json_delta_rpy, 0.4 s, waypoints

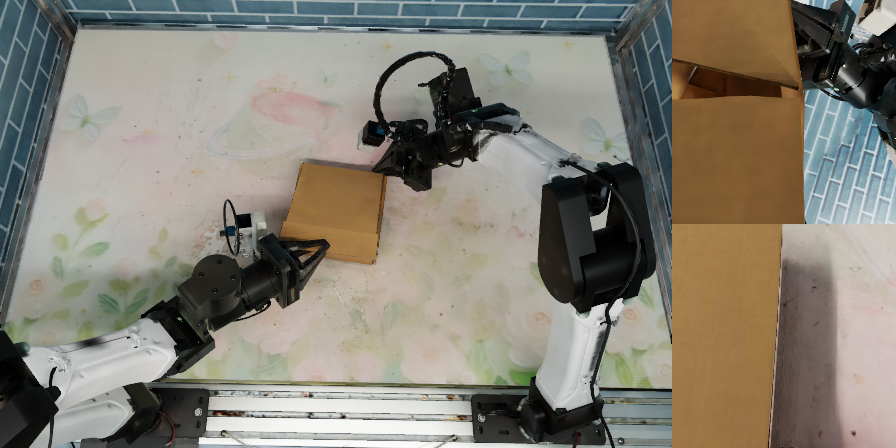R 406 -64 47, 4 68 -73, 100 -7 0, 0. L 234 33 130, 57 -79 -24, 34 -3 94, 2. Camera 0 9 839, 36 0 -93, 2 -100 0

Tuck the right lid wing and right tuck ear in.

{"right": {"position": {"x": -2.5, "y": 1.1, "z": -0.1}, "rotation": {"roll": 0.2, "pitch": 0.5, "yaw": 0.2}}, "left": {"position": {"x": -2.6, "y": 5.2, "z": -7.6}, "rotation": {"roll": 1.0, "pitch": 0.0, "yaw": 1.1}, "grip": 0.00}}
